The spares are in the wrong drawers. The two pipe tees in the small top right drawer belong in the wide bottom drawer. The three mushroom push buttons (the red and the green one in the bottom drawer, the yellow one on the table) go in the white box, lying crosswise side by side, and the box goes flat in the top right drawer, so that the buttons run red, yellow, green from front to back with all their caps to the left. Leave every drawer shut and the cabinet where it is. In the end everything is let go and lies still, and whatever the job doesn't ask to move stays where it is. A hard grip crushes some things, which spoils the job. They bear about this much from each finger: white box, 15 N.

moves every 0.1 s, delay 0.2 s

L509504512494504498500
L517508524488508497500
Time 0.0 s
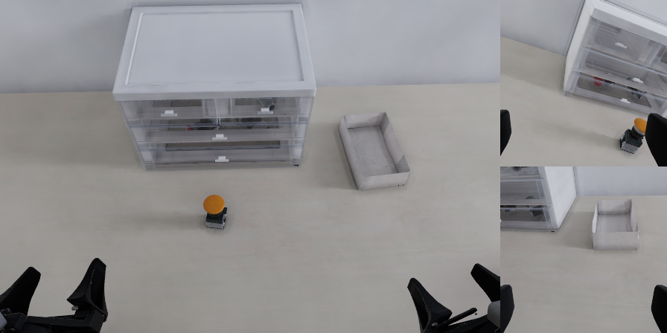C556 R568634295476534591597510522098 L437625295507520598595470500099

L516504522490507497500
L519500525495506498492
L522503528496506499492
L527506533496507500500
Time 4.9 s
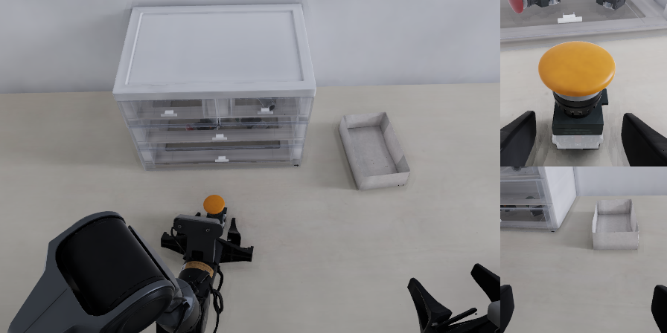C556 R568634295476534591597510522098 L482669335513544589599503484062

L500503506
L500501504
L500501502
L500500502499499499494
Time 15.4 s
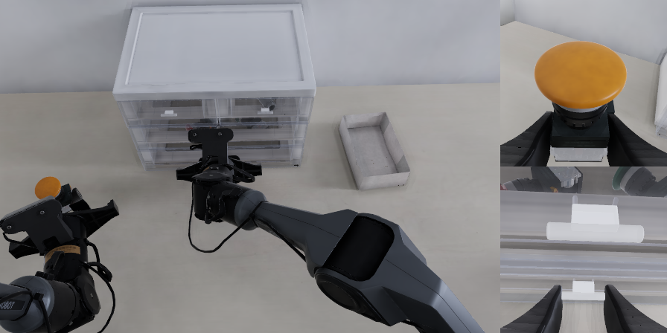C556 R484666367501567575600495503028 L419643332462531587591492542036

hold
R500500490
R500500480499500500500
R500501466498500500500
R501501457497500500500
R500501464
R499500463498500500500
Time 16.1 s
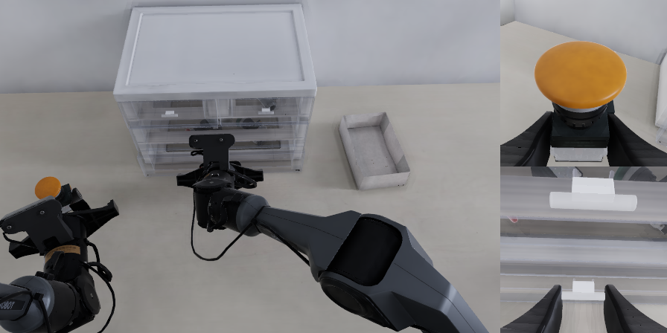C556 R484666363500567574600496504029 L419643332462531587591492542036

R499500459498500500500
R500500463
R500500460497501499500
R499500456
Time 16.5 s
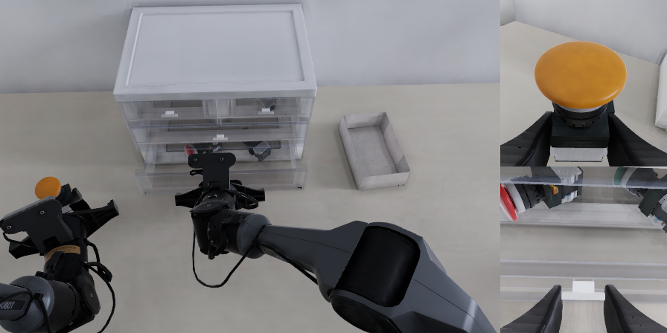C556 R485666351499569572600497504028 L419643332462531587591492542036

R500499461
R500499459498500499500
R500499460497500499500
R500499461
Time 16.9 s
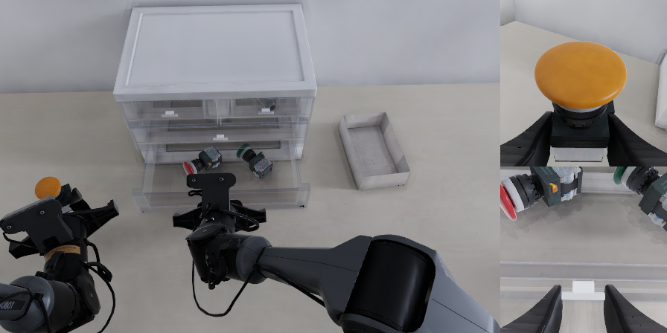C556 R485666340500570571600497503028 L419643332462531587591492542036

R500499471
R500498475
R499498477499500499500
R499498477
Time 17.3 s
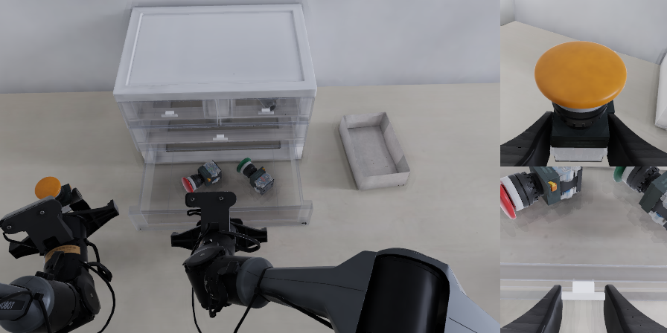C556 R485666331500572570600497503028 L419643332462531587591492542036

R500498478
R500498480
R500498482499500499500
R500498483
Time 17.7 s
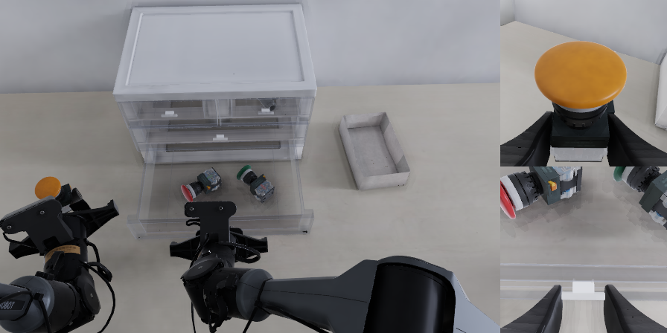C556 R485666326500572569600497503028 L419643332462531587591492542036

R500498483
R500498484
R500498487
R500498490
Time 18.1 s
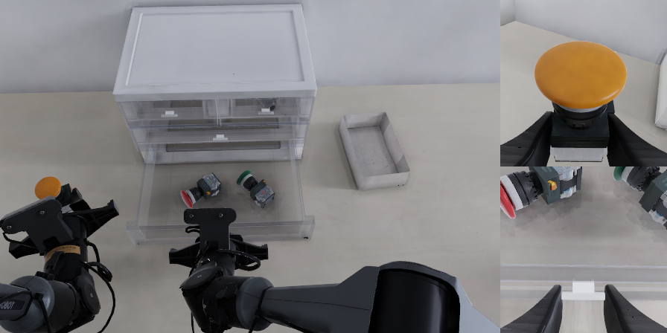C556 R486666323500573569600497503028 L419643332462531587591492542036

R500498491
R500498492
R500498493
R500498496
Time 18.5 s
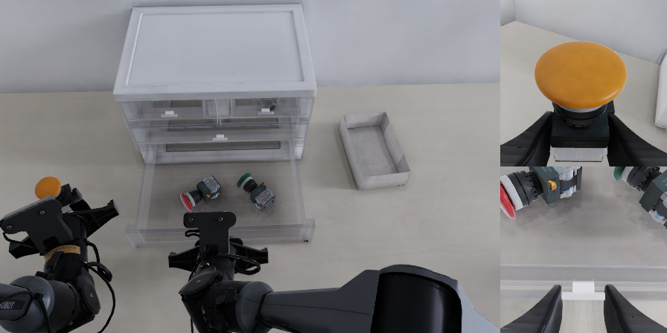C556 R485666322500573569600497503028 L419643332462531587591492542036

R500498499
R500498501
R500498501
R501498501
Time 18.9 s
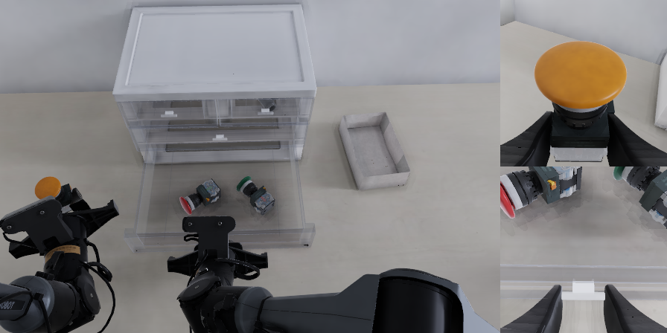C556 R485667320501573568600497503028 L419643332462531587591492542036

R500498501
R500498501
R500498501
R501498501
R501499501
R500499501
R500499501500499500516 L499500502500498492500
R500499501500499500516 L498499503501496484500
R501489492500501501510 L497499505502494478500
R502480482 L498497507503493475500
R505470488497501501500 L498496508502494477500
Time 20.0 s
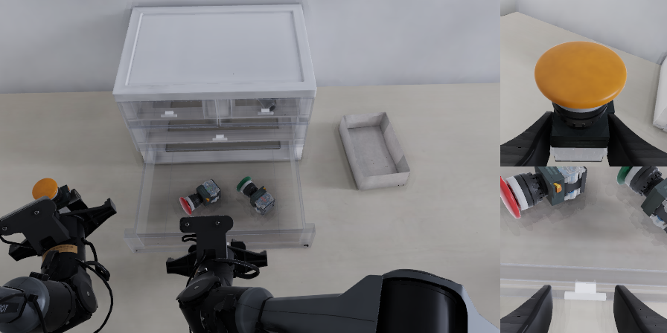C556 R485665319500573568600495505043 L418643331463534586589487544036

R507465497495500500500 L498496508502494479500
R509468506494500500500 L499496507501495482500
R516476519491497499500 L499495507502495482500
R521483528488494499500 L499495507502494481500
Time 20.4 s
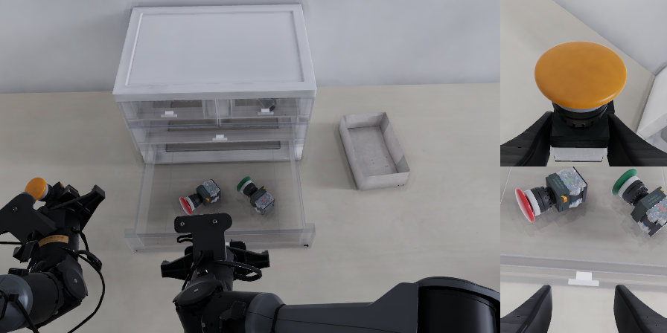C556 R485656315499574568600495508043 L417643333465542584579464550036

R518490527488494500500 L499495507501495484500
R516493526488490501506 L499495507501494482500
R514493526488486501506 L498494508500494480500
R513494527488483500505 L497494509500492478500
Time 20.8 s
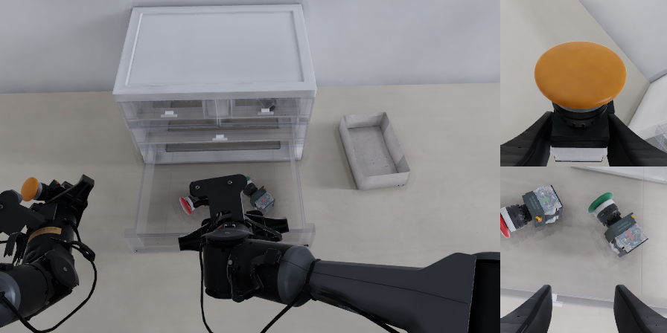C556 R494648322500581558598489515045 L417643334469548582565448556036

R513495527488482499500 L498494509500492477500
R511497524488482499500 L498494508499492477500
R510499522488482500500 L498494508498491476500
R509502520489484500505 L499494507499494484500
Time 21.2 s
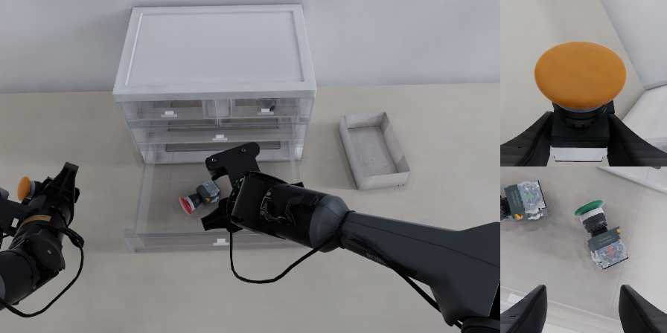C556 R500646330495589545593488535050 L416643336473556579545435561036

R508507517489486499505 L500494505500498492500
R506510515490489499500 L500495503
R505511513492492500500 L500494504
R504511512493495501500 L500494504
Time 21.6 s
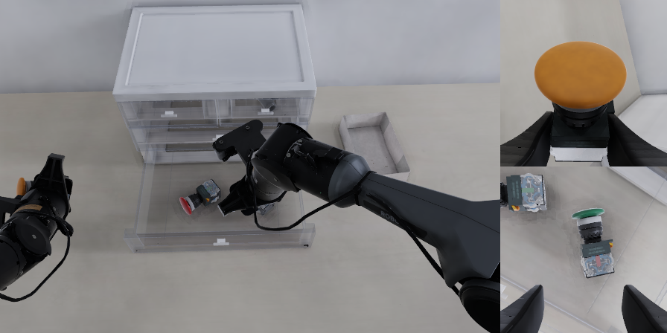C556 R504645335490594531583491555055 L416643336478562576529430565036

R503510512494497501500 L499494504
R502509512494497502500 L499495503
R503509512494498502500 L500496502
R502509512495499502500 L500498501
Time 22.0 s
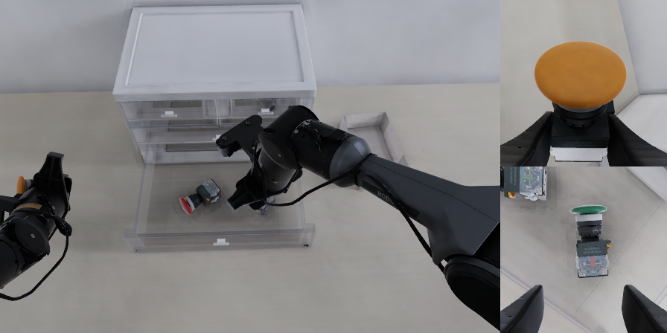C556 R506647337489597523577494564055 L416642337478561576529430565036

R501508509497501502500
R500507507498502502500
R499506506499503502500
R499505507499504502500
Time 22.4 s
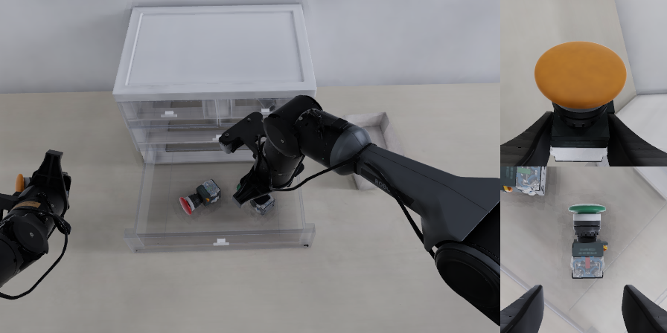C556 R507648338488598518573497568055 L416641337478561577529429564036

R499505507499505502500
R499505507500505502500
R499505506500504502500
R499503505500503502500
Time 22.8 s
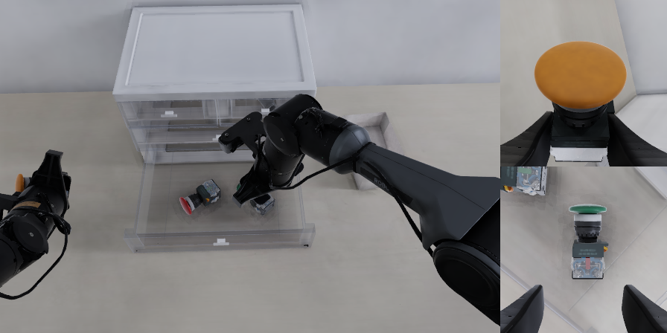C556 R506648339488598517573497568055 L416641337478561577529429564036

R498501504
R498500503
R498499502
hold
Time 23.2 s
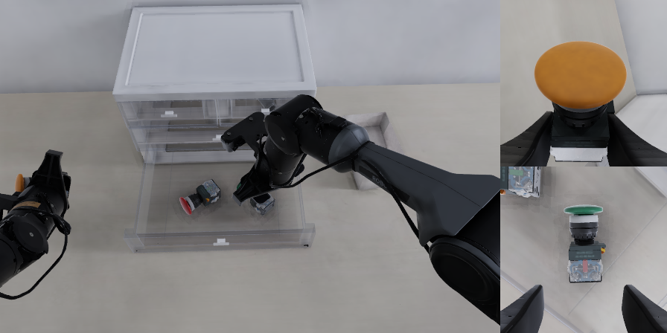C556 R507649340488598516575498566055 L415641337478561576529429564036

hold
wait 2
R499514502498499498500
R498524505497498497500
R498530506496497496500
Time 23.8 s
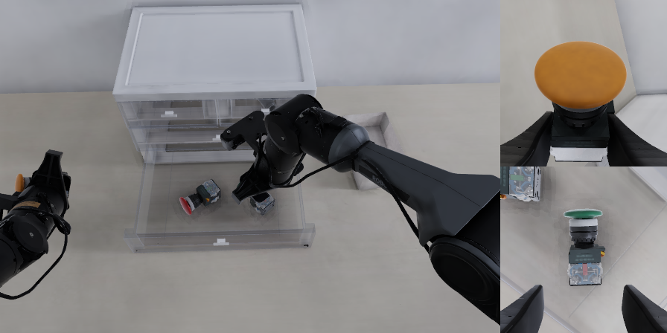C556 R506649340487598517576499565055 L415641337478561577529429564036

R499527505496497496500
R499521504497497497500
R500516502498498498500
R501514500498499498500
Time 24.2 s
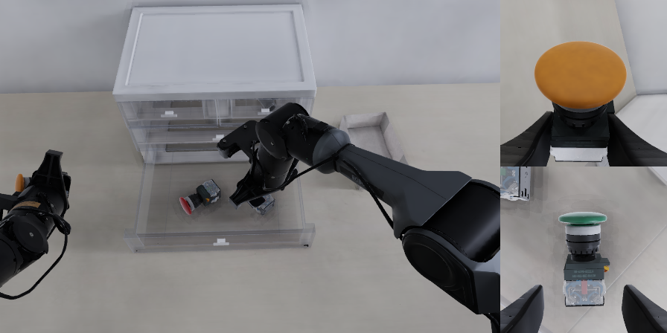C556 R505658342490599513575499567055 L415641337478561577529429564036

R501512500
R500510501498499499500
R500508501
R500508501499499499500
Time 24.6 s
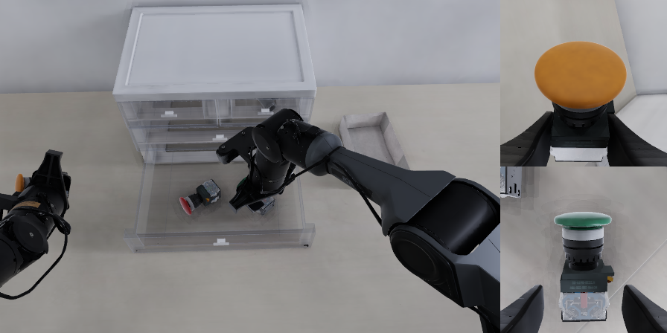C556 R505663342492599511574499567055 L415641337478561577529429564036

R501509500498499498500
R500506501
R501504500
R502501498
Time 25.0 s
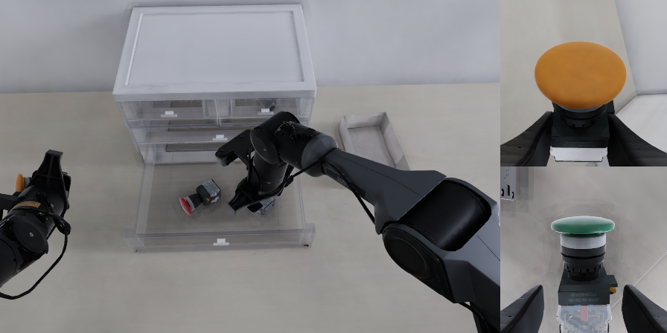C556 R505666343492599510574499567055 L415641337478561577529429564036

R503500497499499499495
R503500497499499499495
R503501497499499498490
R503500497499499499490
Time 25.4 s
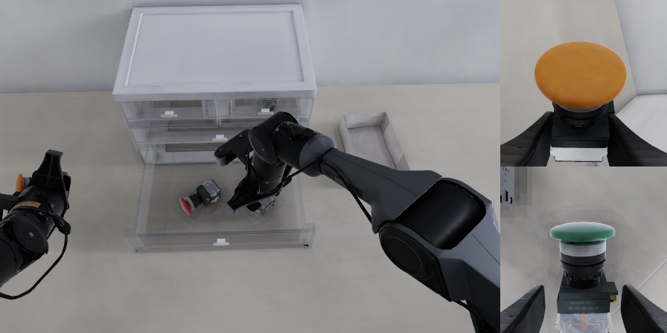C556 R504666343492599510574499567052 L415641337478561577529429564036

R503500498499499499490
R501500498499499499490
R502500498500500499490
R501500499500500499490
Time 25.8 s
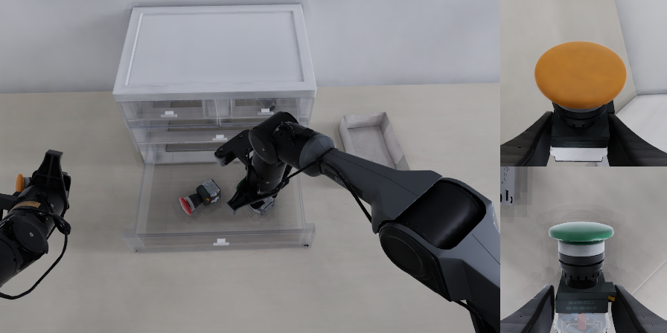C556 R504666343492599510574499568040 L415641337478561577529429564036

R501500499500500500495
R501500499500500500495
R501500499500500500495
R500500499500500500505
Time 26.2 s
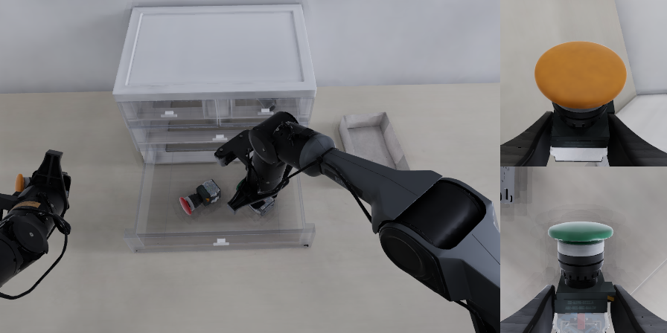C556 R504666343492599510574499568038 L415641337478561577529429564036

hold
hold
R501485500502500502500 L512501500498502495500
R502470501504499503500 L524503500497504491500
R501457502507499505500 L534504500495505488500
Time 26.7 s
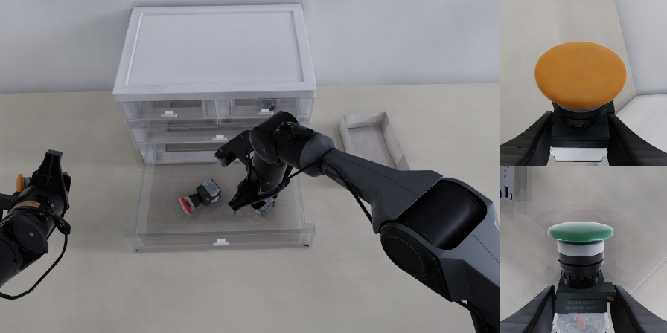C556 R505666343493599510574499568038 L416641337479561576529429564036

R500460505507499505500 L530503500496504489500
R510464508507494504500 L533503500495505489500
R521467510507489503500 L537503500494504487500
R527467511507487502500 L541504500493505486500
